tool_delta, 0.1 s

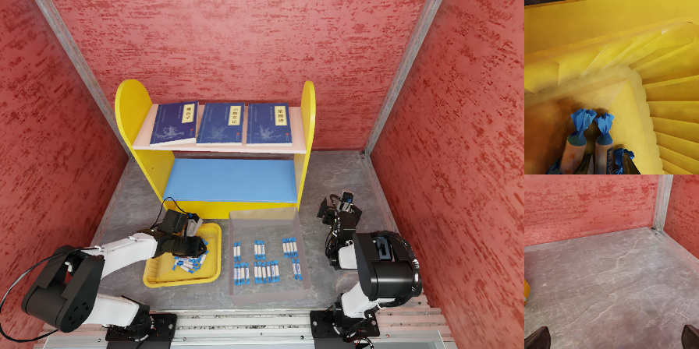R 275 772 494, 20 23 95, 98 5 -22, 93. L -226 863 356, 43 87 23, 90 -39 -19, 22. Camera 887, -1 77 63, 100 1 0

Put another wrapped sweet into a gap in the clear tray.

R500500500 L500500499500500500486
